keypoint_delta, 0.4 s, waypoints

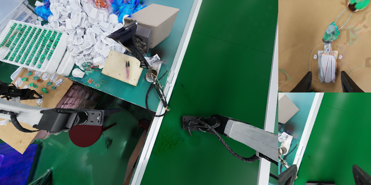R 363 136 184, 0 90 44, 100 3 -5, 94. L -772 555 59, 4 98 -20, -100 3 -8, 50. Camera 442, -2 99 17, 100 2 0

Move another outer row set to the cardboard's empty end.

R500500500 L500508492493499498502500498
